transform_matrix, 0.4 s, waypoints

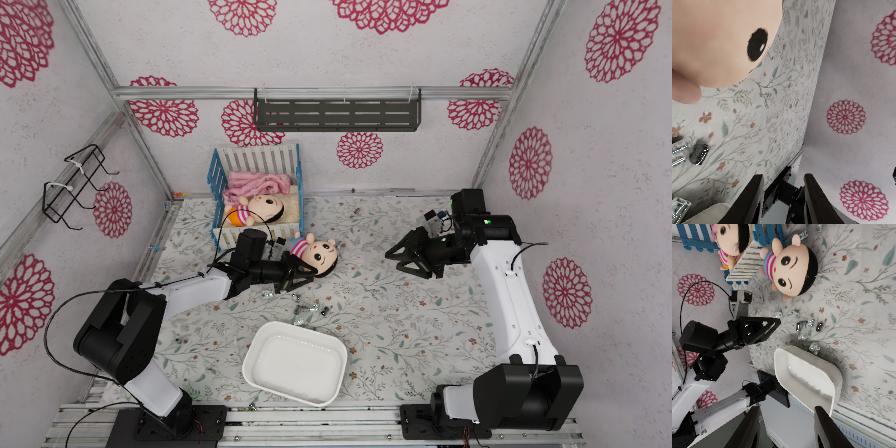R 273 -193 281, 25 71 -65, -19 -63 -76, 40. L 323 11 137, 19 -86 -47, 19 -43 88, 29. Camera -129 -67 889, 64 1 -77, 0 -100 -2
right matrix: 0.950 -0.190 0.248 0.273 -0.312 -0.626 0.715 -0.193 0.019 -0.757 -0.654 0.281; gripper: 0.040
left matrix: 0.964 0.187 0.191 0.323 0.255 -0.433 -0.864 0.011 -0.079 0.882 -0.465 0.137; gripper: 0.029

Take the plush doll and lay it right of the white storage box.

right matrix: 0.949 -0.190 0.250 0.273 -0.313 -0.627 0.713 -0.193 0.021 -0.756 -0.655 0.281; gripper: 0.039
left matrix: 0.672 0.494 0.552 0.339 0.740 -0.407 -0.536 0.044 -0.041 0.768 -0.639 0.114; gripper: 0.030
